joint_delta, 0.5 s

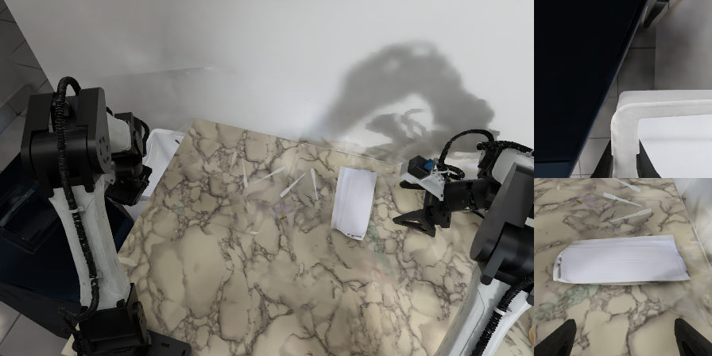R joints -11 131 95 -63 -51 -104, 417 -177 48, 5 78 -62, 100 -4 4, 86. L joints 26 123 64 -24 -14 -63, 318 430 -70, 1 26 -96, 100 0 1, 16. Camera -100 -45 759, 56 17 -81, 30 -96 0

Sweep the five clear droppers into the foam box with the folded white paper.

R513541529458478472499 L497489487498512495485
